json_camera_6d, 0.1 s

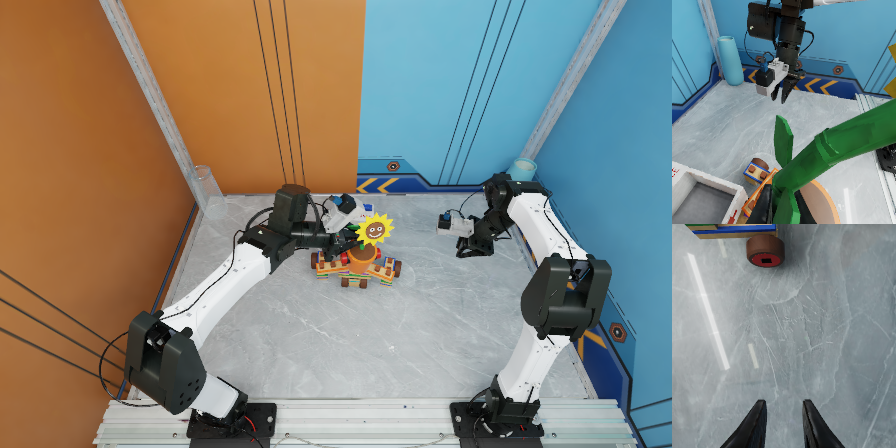R 341 73 872, -30 55 78, 25 -74 62, 27. L 57 30 722, 93 6 37, 21 73 -65, 13. Camera 871, -1 -65 -76
{"right": {"position": [0.341, 0.073, 0.872], "rotation": [-0.920, -0.380, -0.091, 0.246, -0.744, 0.622], "gripper": 0.027}, "left": {"position": [0.057, 0.030, 0.722], "rotation": [0.312, -0.680, -0.664, 0.213, 0.731, -0.648], "gripper": 0.013}}

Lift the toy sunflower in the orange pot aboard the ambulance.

{"right": {"position": [0.341, 0.073, 0.872], "rotation": [-0.920, -0.381, -0.090, 0.247, -0.743, 0.622], "gripper": 0.027}, "left": {"position": [0.053, -0.003, 0.741], "rotation": [0.297, -0.775, -0.558, 0.535, 0.619, -0.575], "gripper": 0.000}}
